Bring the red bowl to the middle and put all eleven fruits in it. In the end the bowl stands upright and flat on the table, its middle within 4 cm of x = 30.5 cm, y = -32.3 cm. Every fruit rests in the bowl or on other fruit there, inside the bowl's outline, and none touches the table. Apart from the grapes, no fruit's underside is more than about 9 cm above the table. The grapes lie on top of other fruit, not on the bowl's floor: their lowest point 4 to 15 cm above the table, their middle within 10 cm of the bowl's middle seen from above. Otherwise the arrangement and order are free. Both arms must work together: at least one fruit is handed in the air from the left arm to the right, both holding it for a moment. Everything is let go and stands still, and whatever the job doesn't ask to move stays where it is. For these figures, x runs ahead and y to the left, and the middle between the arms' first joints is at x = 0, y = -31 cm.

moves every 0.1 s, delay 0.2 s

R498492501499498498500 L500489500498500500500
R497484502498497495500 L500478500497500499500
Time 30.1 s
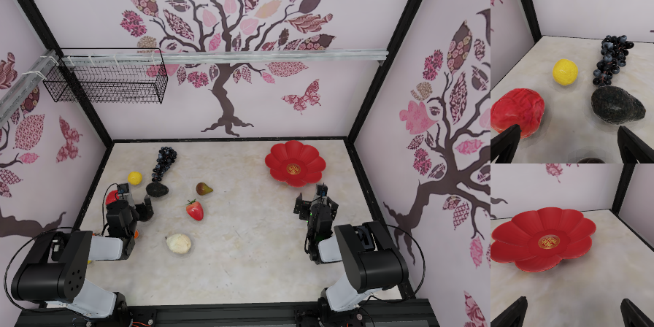C550 R565698374518529594598501480094 L399699376481537591598504519094

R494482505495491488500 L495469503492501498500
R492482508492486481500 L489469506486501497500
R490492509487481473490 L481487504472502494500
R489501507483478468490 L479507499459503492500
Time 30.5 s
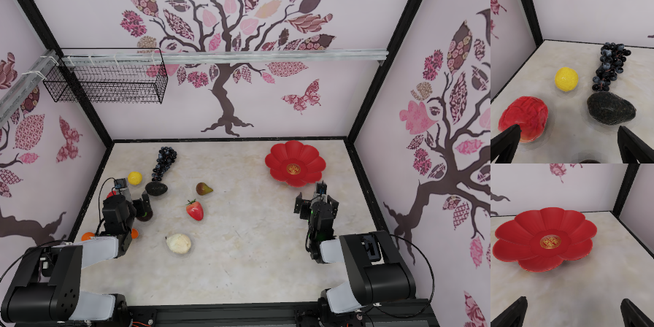C550 R564694374516531594599495485094 L398690377481538590598503520094

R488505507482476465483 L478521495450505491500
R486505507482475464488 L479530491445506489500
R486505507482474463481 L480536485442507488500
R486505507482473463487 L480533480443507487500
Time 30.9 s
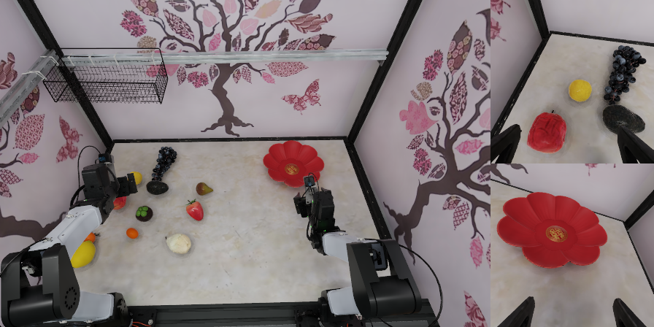C550 R560694377507541591594467508076 L388681385482562576598503520094

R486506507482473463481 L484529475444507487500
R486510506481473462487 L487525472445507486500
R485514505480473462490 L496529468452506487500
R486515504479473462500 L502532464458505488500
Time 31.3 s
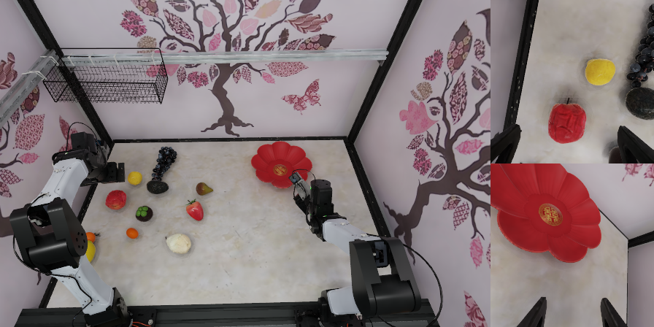C550 R558694381503554584572441535051 L378687390491592539599503515094

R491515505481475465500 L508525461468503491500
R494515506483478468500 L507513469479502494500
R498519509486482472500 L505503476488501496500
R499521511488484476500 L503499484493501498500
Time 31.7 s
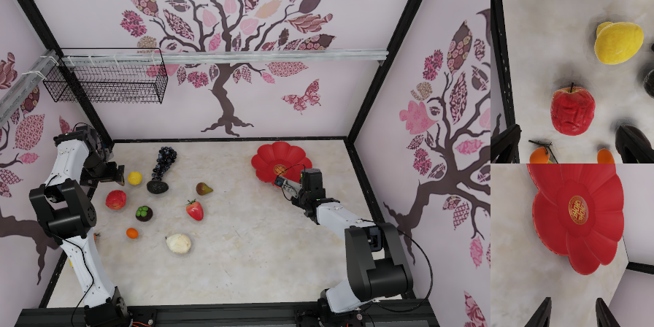C550 R553697384502567574538431562045 L376695386500600507599499511094

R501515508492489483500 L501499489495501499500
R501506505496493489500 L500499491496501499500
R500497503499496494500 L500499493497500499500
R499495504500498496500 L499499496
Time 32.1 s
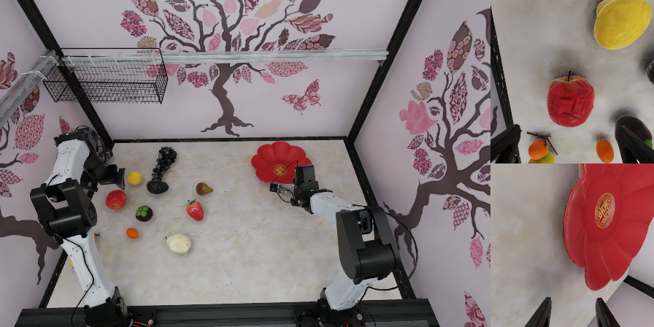C550 R552704386506575566514434574045 L377696383502600501599498511094

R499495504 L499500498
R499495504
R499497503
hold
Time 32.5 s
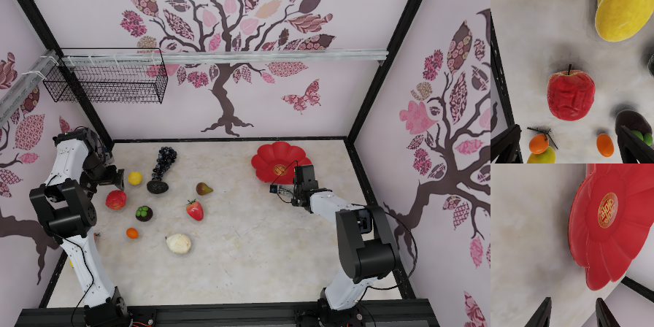C550 R553704387507575566510434574045 L377695381502600499599498511094

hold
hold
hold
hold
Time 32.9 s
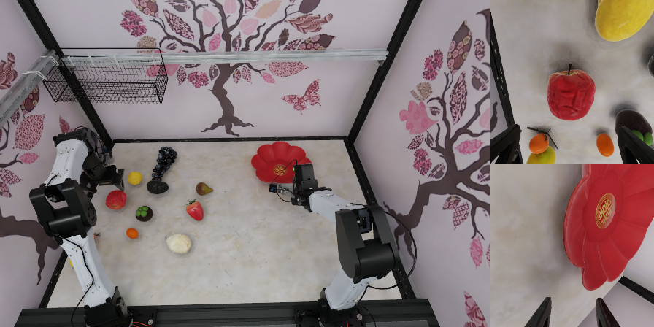C550 R552703387508575566509434574045 L377695381502600499599498511094

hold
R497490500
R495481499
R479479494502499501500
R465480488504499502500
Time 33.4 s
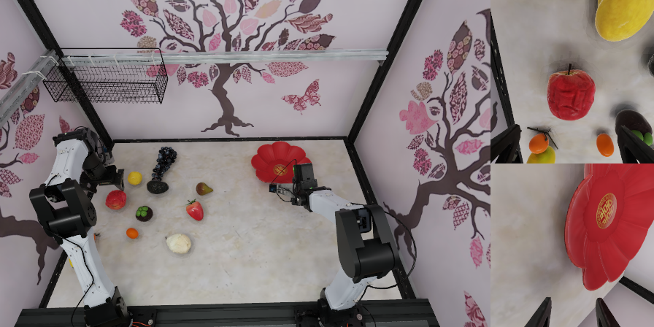C550 R552703387508575565509434575045 L377695381502600499599498511094

R457490487505499503500
R460500491505501503500
R480509501504503503500
R496515509503505502500
